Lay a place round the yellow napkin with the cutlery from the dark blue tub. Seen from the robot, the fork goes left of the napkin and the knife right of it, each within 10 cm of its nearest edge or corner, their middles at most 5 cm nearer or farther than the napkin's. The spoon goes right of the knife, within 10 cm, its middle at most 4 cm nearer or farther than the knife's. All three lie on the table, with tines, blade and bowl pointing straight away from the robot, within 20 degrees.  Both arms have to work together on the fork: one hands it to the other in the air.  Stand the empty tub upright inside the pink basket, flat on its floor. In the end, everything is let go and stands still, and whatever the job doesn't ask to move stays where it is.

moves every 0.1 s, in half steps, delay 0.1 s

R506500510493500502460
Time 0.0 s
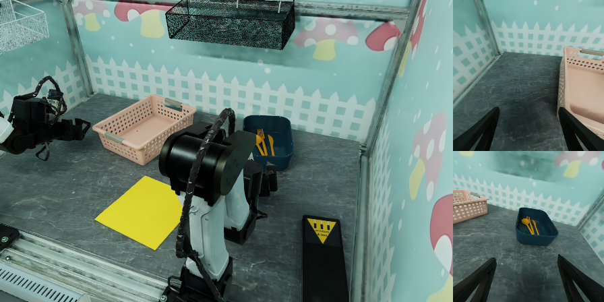C537 R521641418513518598598483490091 L384645478521535591598498478091

R511500520485500502460
R519496536476500504460
R525494546468500504469
R528508551457500507479
R529524547448500509494
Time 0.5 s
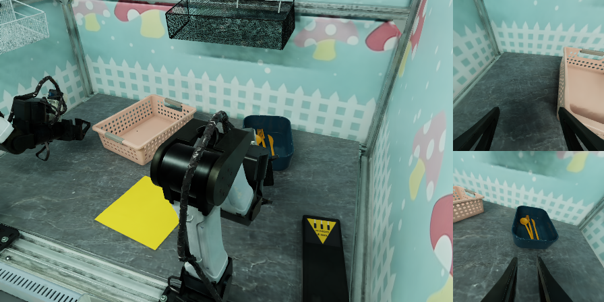C537 R525639426513529595598484492021 L384645478521535591598498478091

R529532545441500511500
R527540545437500512500
R526548542432500513500
R523548537430500514500
R520546534430500514500
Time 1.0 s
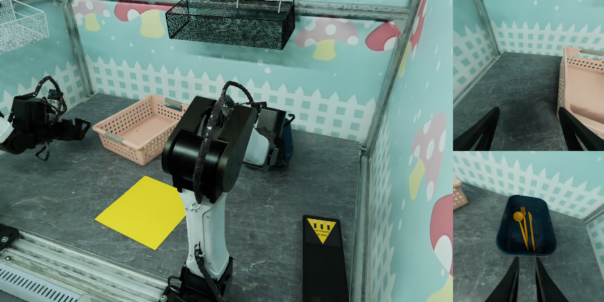C537 R534639439512557581599487495021 L384645478521535591598498478091

R518542532432498513500
R514540526432498513500
R513538520434498513500
R508536515436498514500
R506536508438498514500
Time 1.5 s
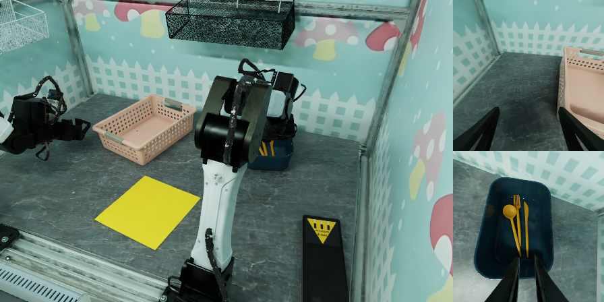C537 R541641453509581558600491498021 L384645478521535591598498478091

R501554498438498514500
R494568490441498513500
R488566476449498513500
R484562469458498511500
R482548468466498510500
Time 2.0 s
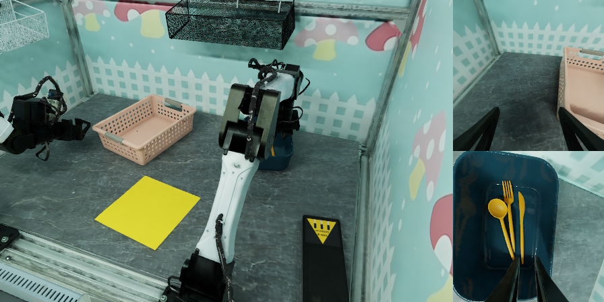C537 R545650458504594534600496499021 L384645478521535591598498478091

R485538477474498505500
R486532484480496505500
R485530486482496506500
R485528486484496506500
R487526488484498504500
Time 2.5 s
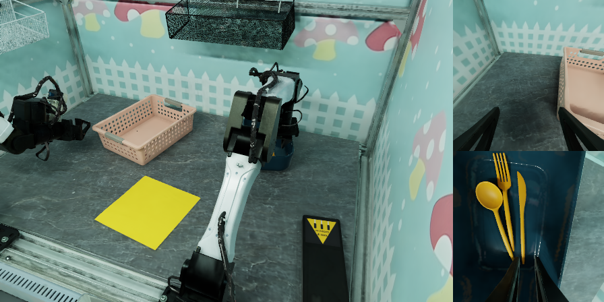C537 R545655457503596526600497499021 L384645478521535591598498478091

R487526488484498504500
R487526488486496505500
R487520488488498505500
R485514486488498505500
R487508488490498506500
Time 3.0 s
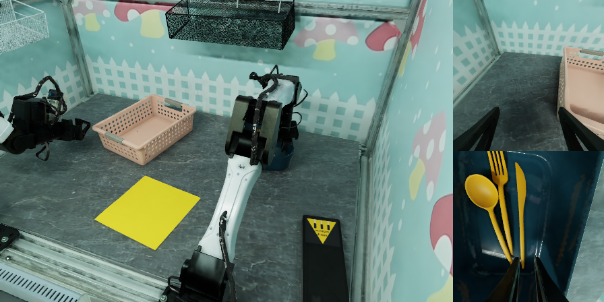C537 R545658457503597523600498499021 L384645478521535591598498478091

R487508488493498504500
R485510486493498504500
R485510486491498504500
R487508488493498504500
R489504493495498503500
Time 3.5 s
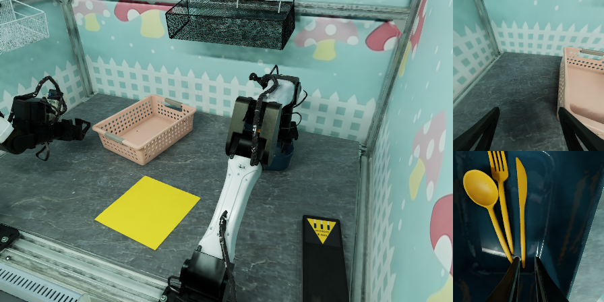C537 R544659456501598520600499500021 L384645478521535591598498478091

R495502497
hold
hold
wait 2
R501512504
R500522506
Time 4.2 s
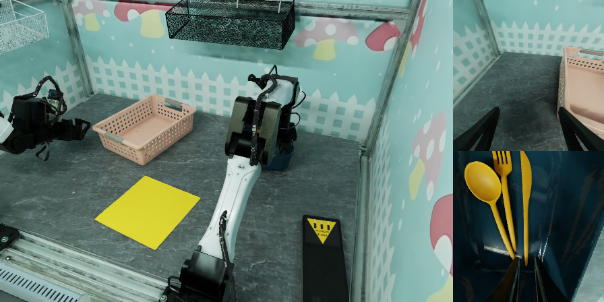C537 R543659455501598519600499500021 L384645478521535591598498478091

R500526508
R500528508
R499530504
R499528504
R499526504
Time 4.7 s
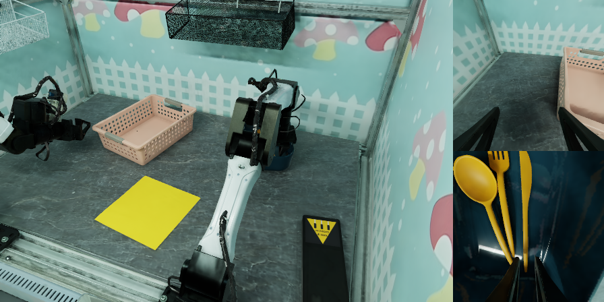C537 R543663456501598518600499500021 L384645478521535591598498478091

R500522506
R499524504
R497522503
R497518503
R499512504
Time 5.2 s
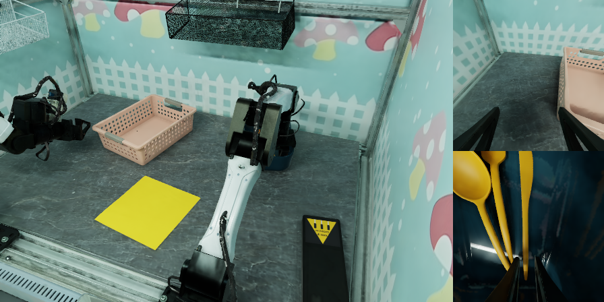C537 R543666456501598518600499500021 L384645478521535591598498478091

R499508504
R498508501
R498508501
R498508501
R498506501
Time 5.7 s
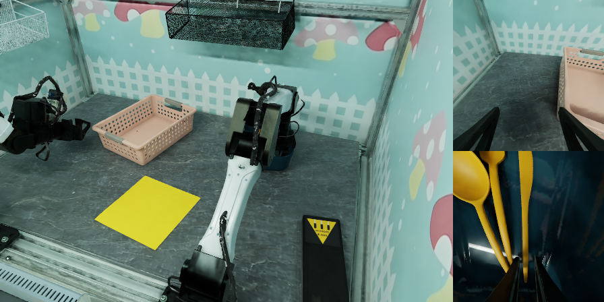C537 R544667456501598519600499500021 L384645478521535591598498478091

R498504501
R498504501
R498504501499502502479
R498504501499502502479
R502504499500502500494
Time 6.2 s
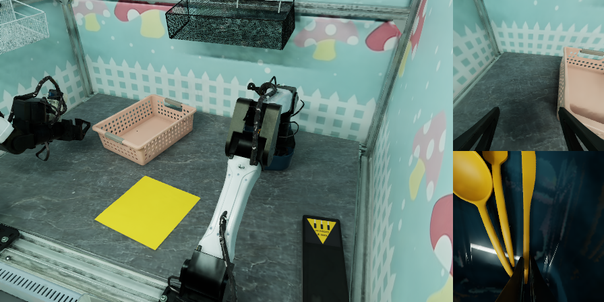C537 R543667457500598519600500500007 L384645478521535591598498478091

R502502499500502500494
R502502499500502500494
R502492499
R502480499504502499494
R502446499509502496494
R502412499516502494494
R502372499521502491494
R503332503530502489494
R506348510530502489494
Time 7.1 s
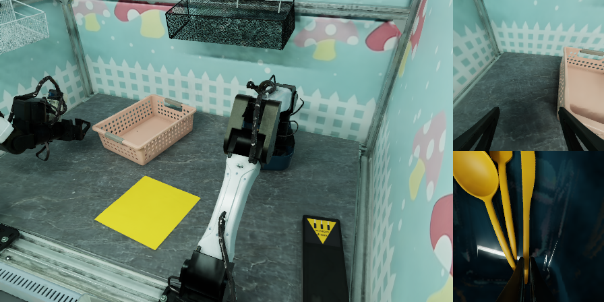C537 R543660456502597523600498500007 L384645478521535591598498478091

R497364495525504492494
R488390482518506494494
R472412459511508497494
R460412450509510498494
R467416462511510497494
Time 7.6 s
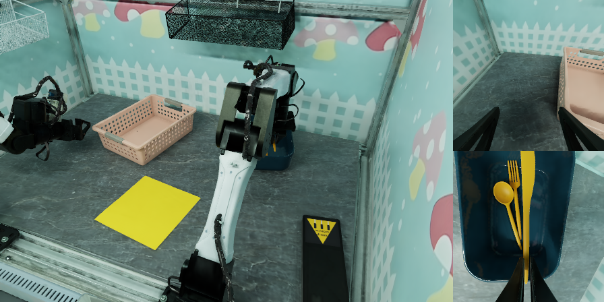C537 R538646450504596528600497499007 L384645478521535591598498478091

R469426463511512497494
R465444451507514498494
R457458435501514498494
R472454457505512497494
R472450459507512496494
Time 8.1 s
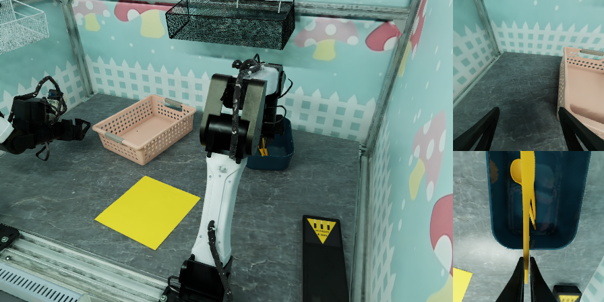C537 R529643439503597525600498495007 L384645478521535591598498478091

R471454453505514497494
R459460435501516498494
R470458457503512497494
R469462452503514497494
R467468446502514499494
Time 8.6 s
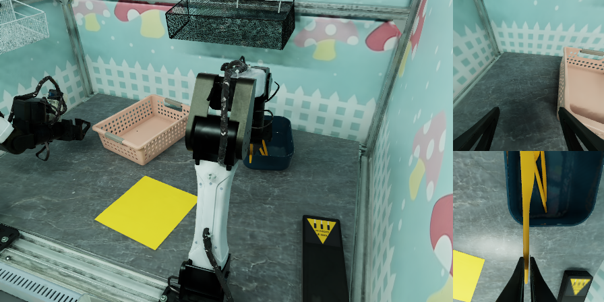C537 R521641430503597523600499490007 L384645478521535591598498478091

R457474428498516499494
R469468452502512499494
R471470453505514497494
R467478444502516499494
R457484428501516498494
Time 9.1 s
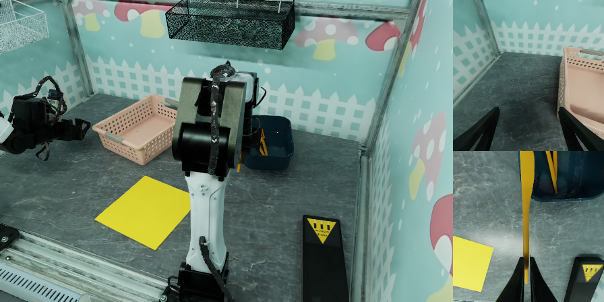C537 R512642418503598518599500485007 L384645478521535591598498478091

R469476452503514497494
R471478453505514497494
R470486449503516497494
R458494431501516498494
R471486453505514497494
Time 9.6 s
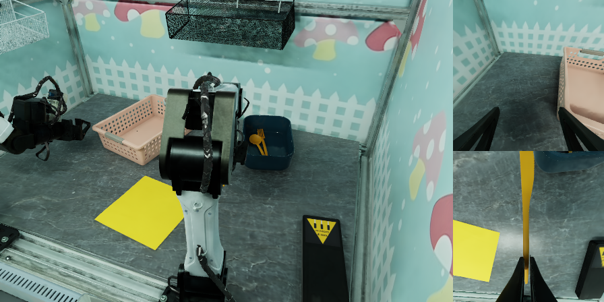C537 R503644406503599516598500481007 L384645478521535591598498478091

R473488453505516497494
R472494451505516497494
R459504437505516497494
R473496455507514498494
R475500460507516498494
